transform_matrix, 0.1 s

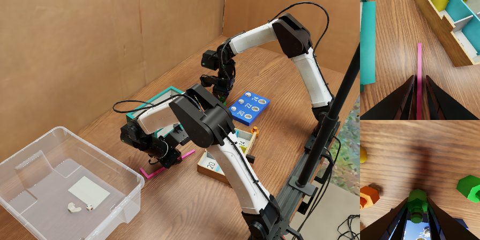R 412 -227 21, -2 0 -100, 21 -98 0, 32. L 366 147 19, -17 -58 -79, -96 28 0, 23. Camera -44 666 779, 46 -60 -66, -79 -61 0
right matrix: 0.977 0.213 -0.019 0.412 0.213 -0.977 -0.005 -0.227 -0.020 0.000 -1.000 0.021; gripper: 0.032
left matrix: -0.219 -0.961 -0.170 0.366 -0.763 0.277 -0.583 0.147 0.608 0.002 -0.794 0.019; gripper: 0.023

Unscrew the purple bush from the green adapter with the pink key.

right matrix: 0.977 0.211 -0.018 0.412 0.211 -0.977 -0.003 -0.227 -0.018 0.000 -1.000 0.021; gripper: 0.000
left matrix: -0.205 -0.965 -0.165 0.368 -0.767 0.263 -0.586 0.149 0.608 0.006 -0.794 0.010; gripper: 0.022
